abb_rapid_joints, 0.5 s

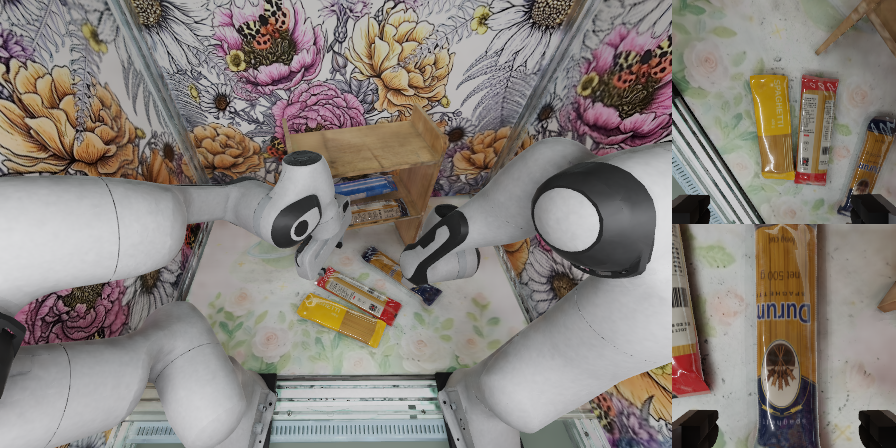R joints 33 2 -15 -166 9 170 5, 336 -211 99, 2 2 -100, 75 -66 0, 78. L joints -51 -34 13 -159 -4 128 -55, 259 68 296, -8 -16 -98, 88 -47 0, 76. Camera -131 58 881, 65 -1 -76, -1 -100 0
T_ROB_R: MoveAbsJ [32.8,2.4,-15.3,-165.7,8.7,169.5,5.4], vmax, fine, tool0;
T_ROB_R: g_MoveTo 78.0;
T_ROB_L: MoveAbsJ [-50.6,-33.8,12.7,-159.3,-4.1,128.1,-54.5], vmax, fine, tool0;
T_ROB_L: g_MoveTo 76.5;

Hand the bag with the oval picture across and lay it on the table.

T_ROB_R: MoveAbsJ [32.8,3.6,-14.8,-165.2,10.8,170.2,3.9], vmax, fine, tool0;
T_ROB_R: g_MoveTo 77.7;
T_ROB_L: MoveAbsJ [-50.8,-34.7,12.4,-159.8,-4.6,127.9,-54.6], vmax, fine, tool0;
T_ROB_L: g_MoveTo 77.6;
